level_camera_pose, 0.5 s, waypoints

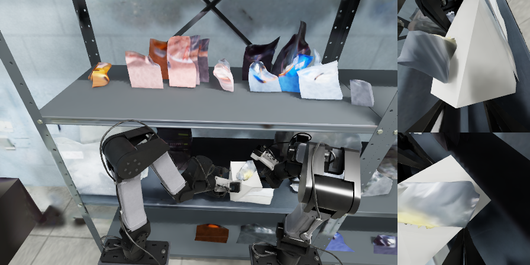R 228 649 607, -53 75 40, 61 0 79, 2. L 106 660 612, 73 42 54, -4 81 -58, 62. Camera 727, 0 58 81, 100 0 0
R557662402447575540561500579002 L527665403573542554496581442062

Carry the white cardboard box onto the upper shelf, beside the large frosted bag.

R536662399421556526533503594003 L512665400583541537484582445062
